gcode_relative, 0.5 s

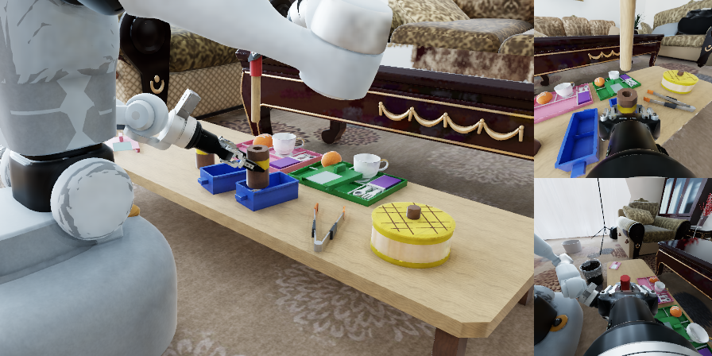R 445 -78 548, 16 84 -52, 98 -20 -3, 26. L 451 -79 288, 74 -45 -50, -53 -85 -1, 52. Camera -434 -880 733, 70 61 -37, 66 -75 1

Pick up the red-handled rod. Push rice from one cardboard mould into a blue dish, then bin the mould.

T1 G91 G1 X0.6 Y-0.4 Z3.1 A-0.3 B-0.2 C0.0 S0.0
T2 G91 G1 X-33.2 Y80.0 Z47.7 A-11.0 B7.7 C7.7 S11.4
